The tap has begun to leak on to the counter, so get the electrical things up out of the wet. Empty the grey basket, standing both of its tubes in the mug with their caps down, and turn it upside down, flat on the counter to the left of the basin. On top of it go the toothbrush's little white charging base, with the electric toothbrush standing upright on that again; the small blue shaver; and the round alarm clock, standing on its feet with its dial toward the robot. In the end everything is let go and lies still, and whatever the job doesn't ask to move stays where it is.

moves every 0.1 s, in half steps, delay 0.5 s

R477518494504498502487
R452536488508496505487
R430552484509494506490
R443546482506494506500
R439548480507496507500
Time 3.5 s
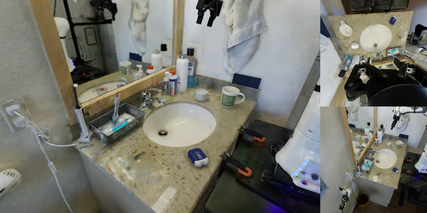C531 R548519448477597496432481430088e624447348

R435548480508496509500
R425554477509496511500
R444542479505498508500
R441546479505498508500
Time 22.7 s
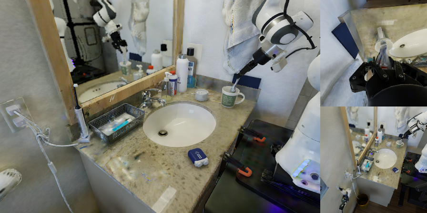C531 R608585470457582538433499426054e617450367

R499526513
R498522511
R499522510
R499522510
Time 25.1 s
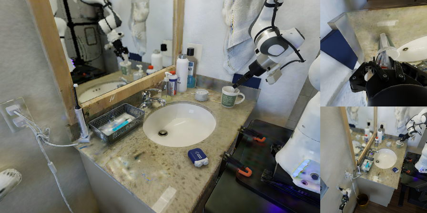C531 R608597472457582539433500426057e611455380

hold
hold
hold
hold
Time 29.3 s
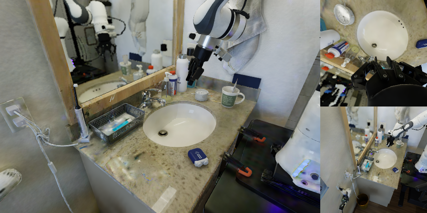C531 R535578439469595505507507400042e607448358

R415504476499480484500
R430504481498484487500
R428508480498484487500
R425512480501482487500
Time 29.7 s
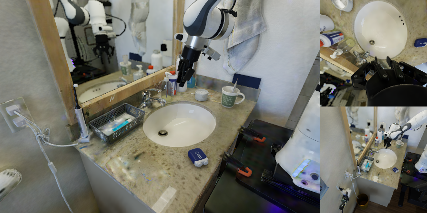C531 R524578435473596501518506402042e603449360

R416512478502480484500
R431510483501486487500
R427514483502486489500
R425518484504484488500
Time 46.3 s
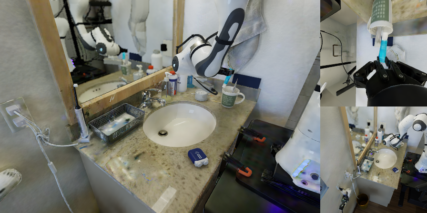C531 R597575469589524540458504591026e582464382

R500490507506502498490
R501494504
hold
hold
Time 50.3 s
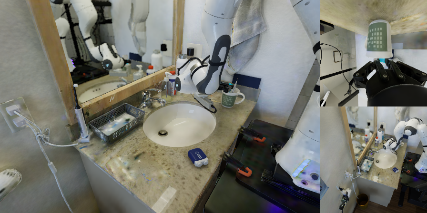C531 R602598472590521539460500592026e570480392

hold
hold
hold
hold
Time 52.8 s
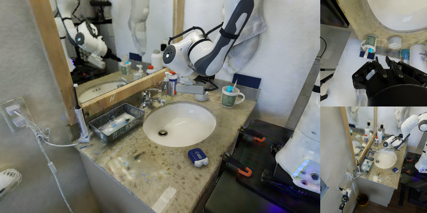C531 R563584455559558556422523558035e587457369

R430486462463462512500
R428486463463460512500
R428488463463460512500
R428490463463460512500
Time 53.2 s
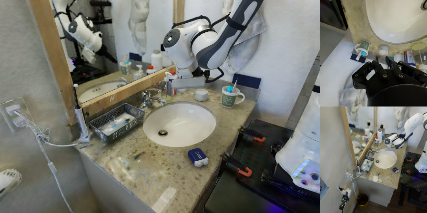C531 R551583449544572554411525539035e592453365

R428492463463460512500
R427492464464460511500
R423492467465460513500
R420494473468460514500
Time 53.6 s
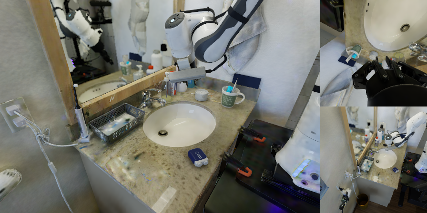C531 R539582443528585545404523516035e597451362

R416498478473460513500
R414510485480460513500
R411524489485460514500
R408542498492460517500
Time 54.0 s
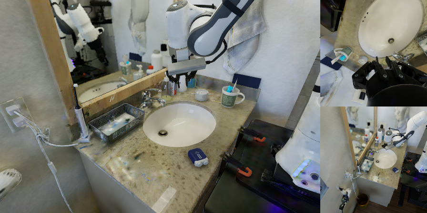C531 R528581436513594532402516493035e598450361

R407554504498460518500
R405566512506462520500
R406572516511464521500
R427562516510474515500
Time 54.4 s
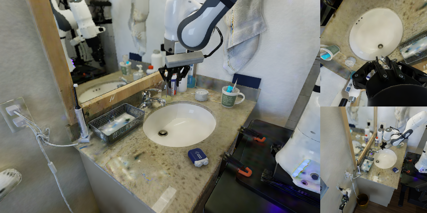C531 R514579430497598520405503469035e597451361

R430566517514474515500
R425566520518472517500
R434560519516474513500
R433566518516474513500
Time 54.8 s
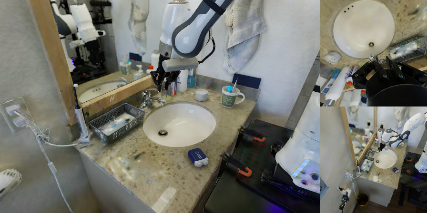C531 R503583430483597520412494453035e592453364

R431566519519474514500
R431564519519476514500
R448556515514482507500
R453554512510484505500
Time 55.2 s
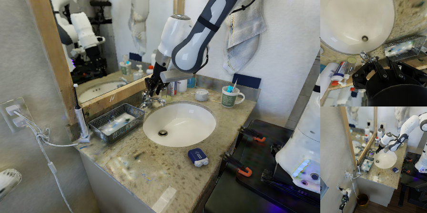C531 R492591431468591525420488441035e583458370

R455546512510484505500
R458542513510484505500
R465544513509484503500
R469544511508486502500
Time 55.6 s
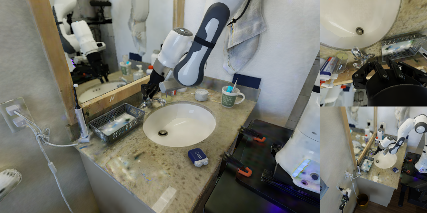C531 R486595433458586528427487433035e576463373

R472542509507486500500
R471540507507488500500
R472538504507488500500
R474538505507488500500
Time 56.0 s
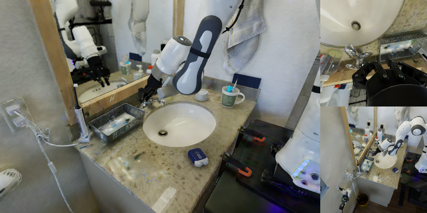C531 R480599434452582530432486428035e570468375

R481536503504490499500
R485534503503492498500
R489530502502494496500
R489528502502494496500
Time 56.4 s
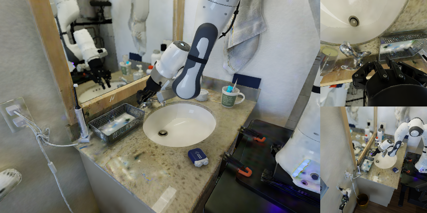C531 R478601435448580531435487425035e567472376

R491526501501494494500
R491526501501494494500
R494526502501496494500
R497520502
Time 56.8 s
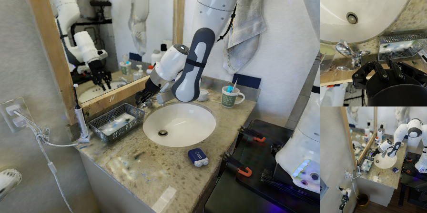C531 R476602435447579531436487424035e565473377

R498512501
R499504498
hold
R502496499
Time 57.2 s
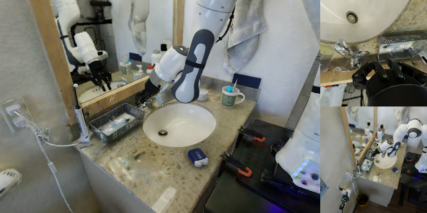C531 R475604435447579530438488423035e564475377

R504496499
R504496499
R503496498
R503496498
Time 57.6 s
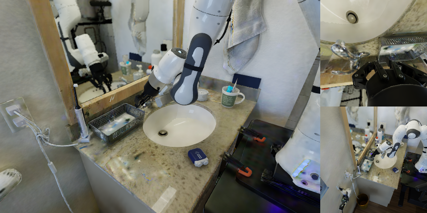C531 R475606435447579530438489422035e562476377

R503496498
R502494496
R502494496
R504516495
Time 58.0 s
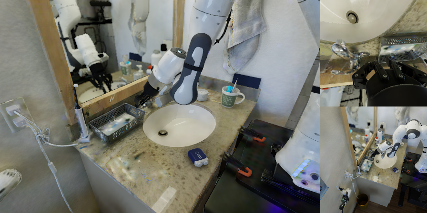C531 R475606435448580531438489422035e562476377

R504536495
R506552494
R504562495498498501500
R501558497
R494550502502498506500
R490538507502498506500
R487530509502498506500
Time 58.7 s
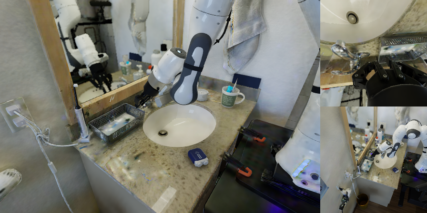C531 R475608435449580530438490422035e562477377

R486520507502498506500
R486514507503498508500
R487510506503498508500
R487512506502500506500
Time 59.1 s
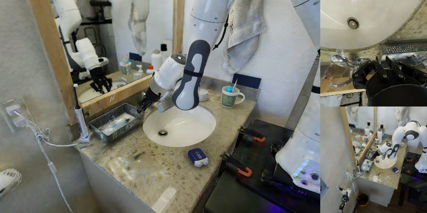C531 R477614434450581529438490422035e559480378

R489512505502500506500
R489512505
R493510504502500503465
R495506503501500502465
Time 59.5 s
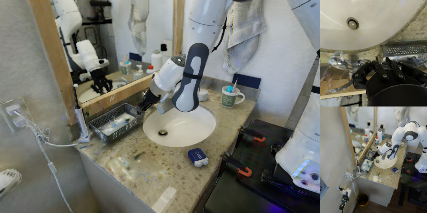C531 R477615434450581529438490422035e558482379

R497500502500500500468e502502506
R498496501500502500478
R500494500500502500487
R502496499
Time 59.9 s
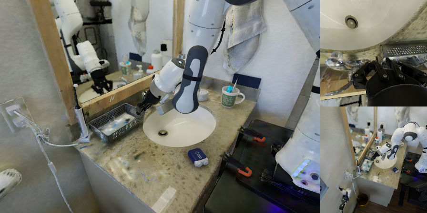C531 R476616434448580529439489422034e557483379

R502496496
R502498496
R505498497
R506498498
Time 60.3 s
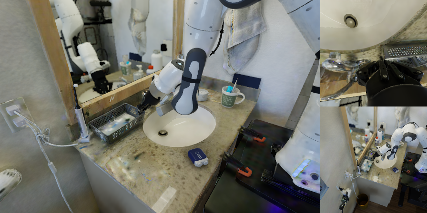C531 R475617435447580530439489422004e557485379

R507498500
R507498500
R521478496
R532458491
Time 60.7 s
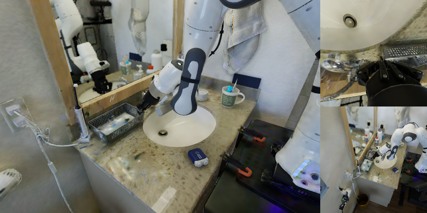C531 R475617435447579530438488422004e556485379

R545438488
R550422484
R539436487
R531454489
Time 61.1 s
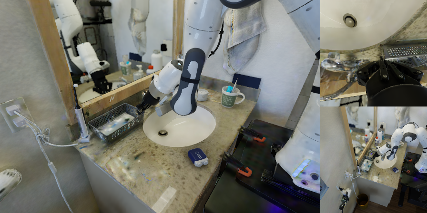C531 R475617435447579530439489422004e557484379

R521474491e528472499
R514486496
R508492497
R504492499
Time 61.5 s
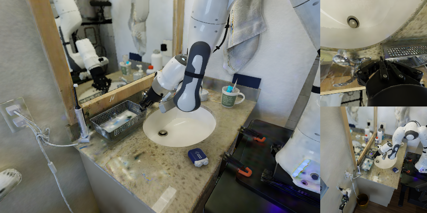C531 R479611434447579530438489422004e560480378

R503492501
R500492500
R500494500
hold
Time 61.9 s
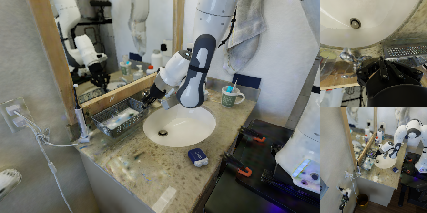C531 R482608433447580530439489422004e564475377

hold
hold
hold
hold
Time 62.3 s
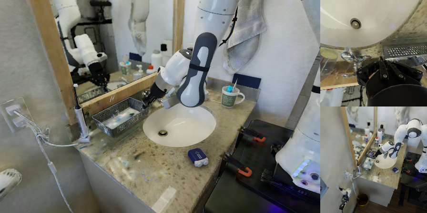C531 R482607433448580530439489422004e564475378

hold
R514486477490510492497
R526470452481522486497
R538450430472532480497
R544432414467538479497
R549424406467540479497
R553424408467542479497
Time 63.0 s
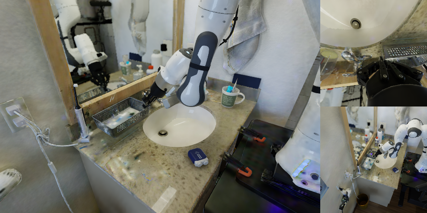C531 R483607432449581530438489422004e566472376

R553432413467542479497
R549438418466544481497
R541446423466544484497
R533452430467544486497
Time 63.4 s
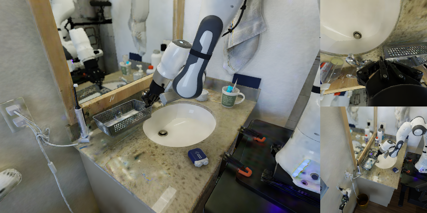C531 R487601422463590524426487434004e574464370

R523460440466546489497
R516468447466546491497
R504474455466548496497
R495480460467548497497
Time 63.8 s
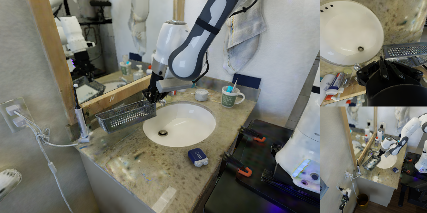C531 R494593411477596514415487449004e584456363

R486484464466548499497
R479488468464548500497
R476488470465550501497
R473490473465550501497
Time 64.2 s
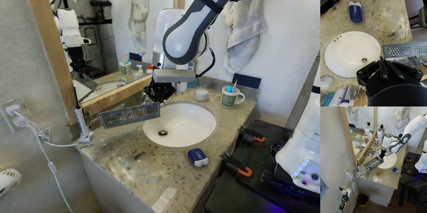C531 R500588397486599497405486472004e591452358

R473490473464550500497
R474490471464550500497
R474492474464550500497
R474492474463550498497
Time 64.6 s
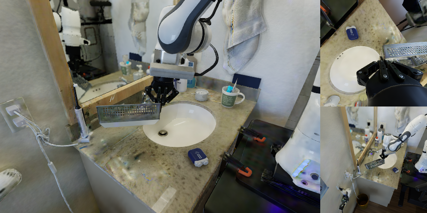C531 R500587390485597483402483492004e593451357

R476496475463548498497
R479500475463546498497
R481506479461544499497
R482512480460540500497
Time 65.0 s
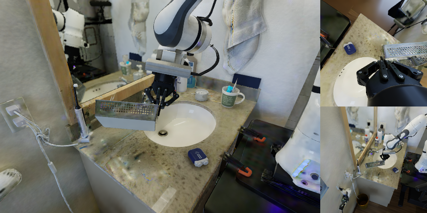C531 R499586381478592467403483519004e593451358

R483518485459536503497
R482524490458530508497
R481530493458524513497
R480536499456522517497
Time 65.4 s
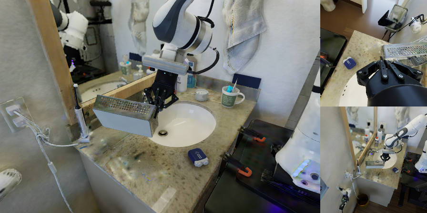C531 R496584374468583454409488540004e592452358

R479540501454518518497
R479544504454516521497
R477548508455514522497
R473550510455512522497
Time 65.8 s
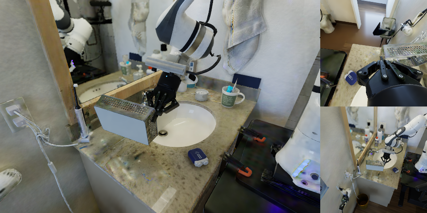C531 R495584368457569442417494555004e590453361

R472552511455512522497
R471554510453510523497
R472558509453510523497
R473560506452510522497
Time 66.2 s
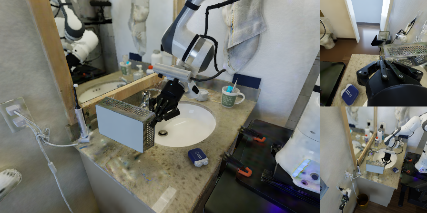C531 R494586364445547432421497562004e585457369

R474566505454510521497
R476570504455508520497
R483564506467506512497
R488564510478502503497
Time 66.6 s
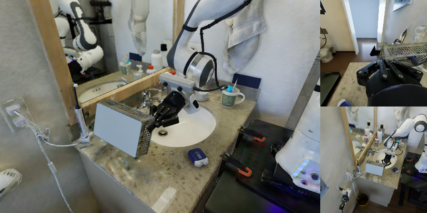C531 R492588363437525427424499565004e578465379

R490560511488500496497
R493554512492498495497
R495550508494498494497
R500552507496498493497e477544513
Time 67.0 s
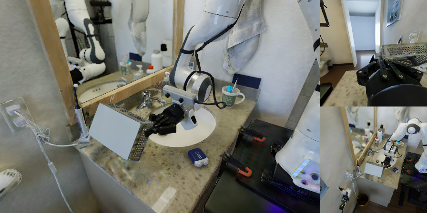C531 R489592361431497427427503569004e571479392

R503556505495498492497
R505556504495498492497
R508552505495498492497
R508548505496496491497
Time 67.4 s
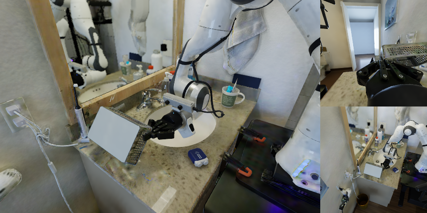C531 R487596362431493428428504569004e568487396

R508544505496496491497
R506542506498496489497
R508542505498496489497
R509538503498496489497
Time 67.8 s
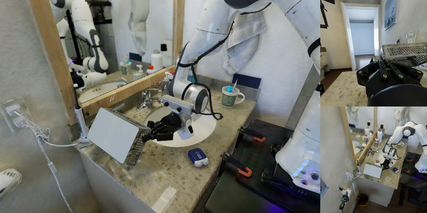C531 R487598362430491429428504570004e568489397

R507530500497496492497
R503516498498496494497
R501504497
R502502496
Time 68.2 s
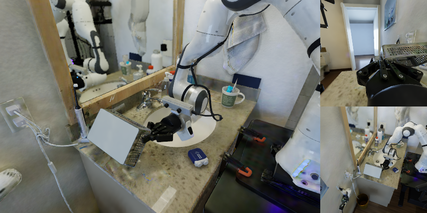C531 R487599362430491429428504570004e567491398

R505502497
R505502497
R506502498
R504502499
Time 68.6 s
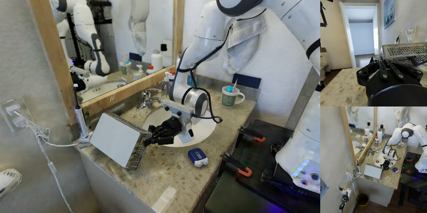C531 R487603363430492429428507570004e565493399

R504500499
hold
hold
hold
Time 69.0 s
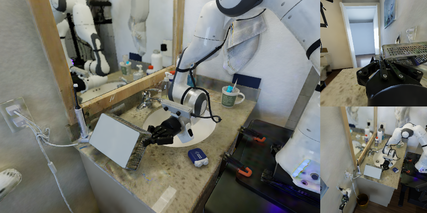C531 R487603362431492428428507569004e565494398

R503500501502500499532
R503500501502500499532
R502498499500500500529
R500492500498502501520
R500492500498502501511
R498492501
R498492501
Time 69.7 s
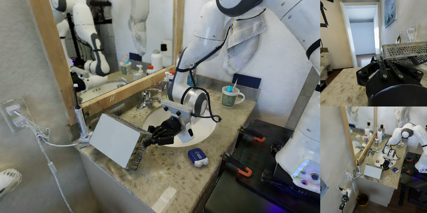C531 R487604362431493427427508568010e565493398

R498492501
R498494501
R498494501
R498496501
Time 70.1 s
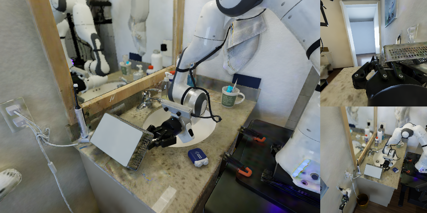C531 R488604362432494427427508568035e565493398

R497496502
R497498502
R505516511506496501500
R514534522513490501500
